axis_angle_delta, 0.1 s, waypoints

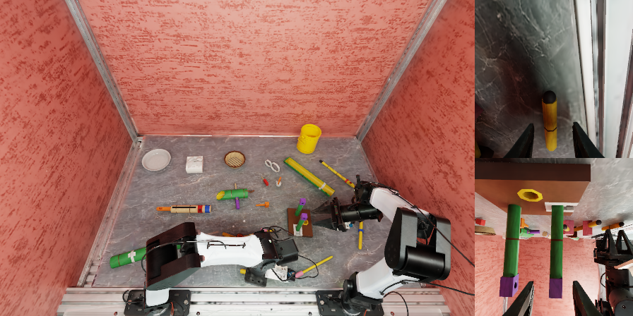R 243 -220 114, 8 85 -51, -100 8 -3, 36. L 82 -6 30, 0 3 -100, -98 21 0, 39. Camera -116 61 883, 63 -1 -77, 0 -100 1

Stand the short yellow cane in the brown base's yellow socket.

right position: -0.1 0.0 0.0; rotation: 0.31 -0.95 0.01 0.3; gripper: 3.6
left position: 0.2 -0.4 -1.6; rotation: -0.71 -0.28 0.65 1.4; gripper: 3.8
